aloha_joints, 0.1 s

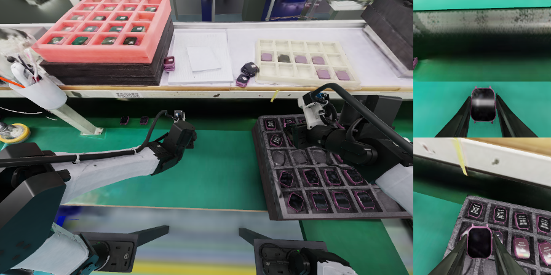R joints -7 77 55 -25 -13 -17, 375 -306 172, 69 15 -71, 25 -97 4, 39. L joints -37 113 59 8 -28 -26, 425 78 44, 78 1 -63, 2 -100 0, 39. Camera 119 -40 565, 48 3 -88, 3 -100 -2
[-0.650, 1.979, 1.037, 0.134, -0.489, -0.462, 0.42, -0.119, 1.348, 0.954, -0.428, -0.224, -0.295, 0.42]

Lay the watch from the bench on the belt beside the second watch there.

[-0.597, 1.938, 0.969, 0.159, -0.428, -0.416, 0.37, 0.052, 1.322, 0.904, -0.369, -0.018, -0.071, 0.37]
